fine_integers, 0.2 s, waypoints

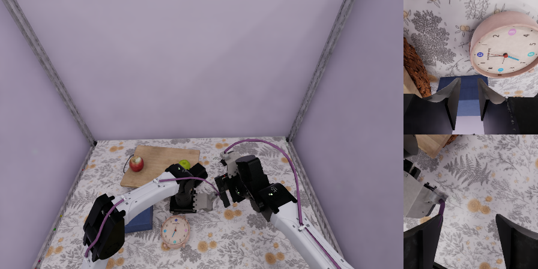R 299 -162 224, 64 35 -69, 48 -88 0, 76. L 291 45 92, 2 2 -100, -100 4 -2, 25. Camera -75 -62 885, 71 0 -71, -2 -100 -1
29917,-16236,22369,-26314,-6697,-11344,7641,29089,4520,9242,-21605,22463,-8,2455

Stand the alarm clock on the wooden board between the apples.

29918,-16230,22387,-26303,-6694,-11362,7638,28668,4651,8927,-21821,22505,354,2438
